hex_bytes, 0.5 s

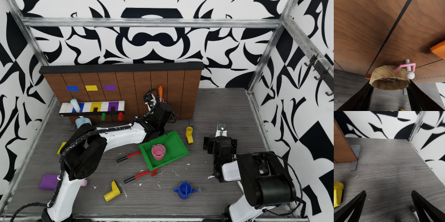R 257 804 492, 20 46 87, 98 -12 -17, 95. L -12 740 608, 8 44 90, 86 -49 16, 67. Camera 870, 1 78 63, 100 -2 0

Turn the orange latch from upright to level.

8008008008008008000008067FF7FF7F47F08041C6
